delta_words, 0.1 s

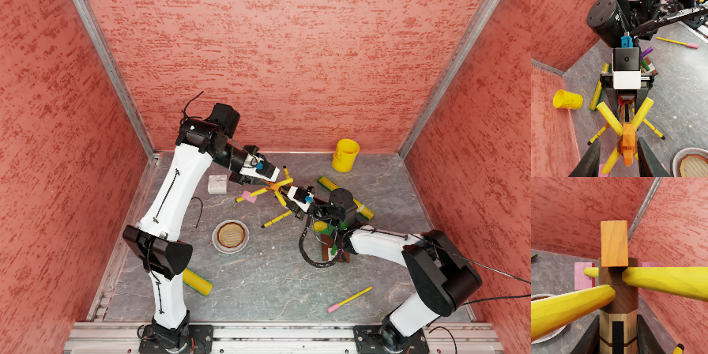R 54 650 468, -88 0 48, 43 -44 79, 28. L 12 542 440, 77 64 1, -40 48 -78, 34. Camera 883, 1 77 63, 100 -1 0

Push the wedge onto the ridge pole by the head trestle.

R tipaway 0 close 28 L right 5 down 5 near 10 tipnear 3 cw 1 open 1
